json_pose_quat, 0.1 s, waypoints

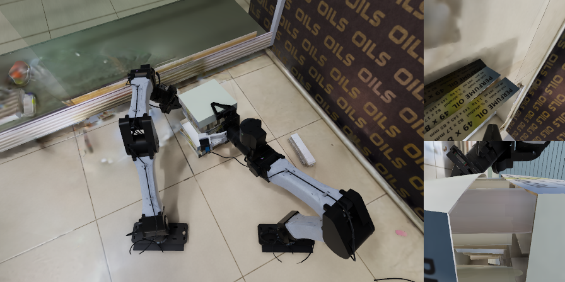R 345 35 274, 79 60 -15, 12 9 99, 87. L 489 162 129, 10 -75 -65, 48 -54 69, 0. Camera -112 46 927, 48 0 -88, 1 -100 1
{"right": {"position": [0.345, 0.035, 0.274], "rotation": [0.291, 0.337, 0.680, 0.583], "gripper": 0.087}, "left": {"position": [0.489, 0.162, 0.129], "rotation": [0.413, 0.875, 0.246, -0.058], "gripper": 0.000}}

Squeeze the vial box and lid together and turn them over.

{"right": {"position": [0.345, 0.034, 0.305], "rotation": [0.307, 0.325, 0.649, 0.615], "gripper": 0.083}, "left": {"position": [0.489, 0.161, 0.129], "rotation": [0.415, 0.873, 0.249, -0.057]}}
